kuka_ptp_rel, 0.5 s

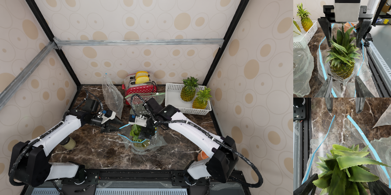R joints 44 81 72 -55 -20 -36, 201 -36 205, 3 53 -85, 100 -9 -3, 82. L joints -15 77 53 -43 67 63, 216 85 221, -10 -93 -36, -100 9 3, 39. Camera -121 -71 878, 64 1 -77, 1 -100 -1

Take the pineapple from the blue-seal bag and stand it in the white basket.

R: PTP_REL {A1 -0.03, A2 -0.45, A3 -4.19, A4 5.22, A5 -1.07, A6 0.18}
R: GRIP(73.5)
L: PTP_REL {A1 -1.68, A2 -1.04, A3 -3.61, A4 5.88, A5 -0.75, A6 -3.66}
L: GRIP(40.0)
